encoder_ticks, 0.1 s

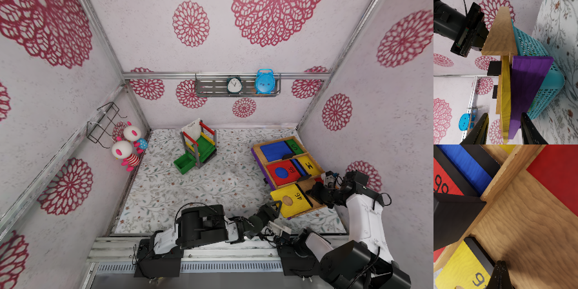R joints -39 61 46 -62 -27 -2, 198 -368 129, 45 22 -87, -45 -79 -43, 0. L joints -82 127 55 72 -27 88, 150 -215 121, 58 -82 0, 0 0 -100, 40. Camera -61 61 800, 64 0 -77, -1 -100 0
1605,2742,2567,1344,1742,2029,0,1111,3496,2676,2864,1738,3052,40

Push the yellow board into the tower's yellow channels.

1610,2746,2554,1315,1745,2033,0,1111,3496,2676,2864,1738,3052,0
